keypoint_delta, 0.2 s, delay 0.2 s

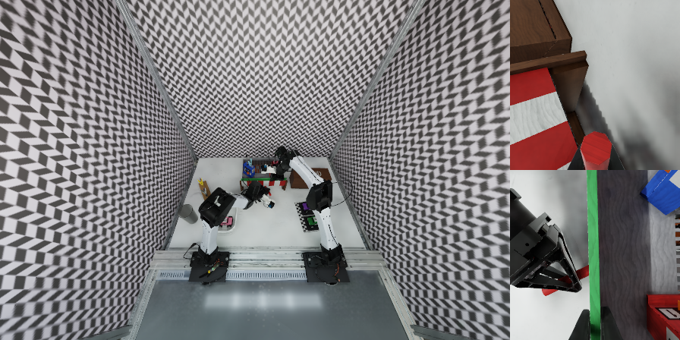R 100 758 541, -46 89 0, -1 0 100, 7. L 80 843 506, 65 51 57, -45 86 -25, 14. Camera 896, -1 77 63, 100 1 0

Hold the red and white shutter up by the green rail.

R500500500500500507500500493 L503497503507488503495512495
